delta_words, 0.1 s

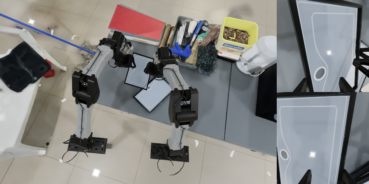R 72 833 442, -42 85 31, 87 47 -12, 46. L -35 812 469, 51 86 2, 82 -48 -30, 48. Camera 902, 1 94 35, 100 -1 0

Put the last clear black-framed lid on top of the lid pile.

R right 4 up 52 near 22 tipaway 7 cw 7 tipleft 4 open 1 L right 36 up 26 near 39 cw 10 tipright 4 close 1
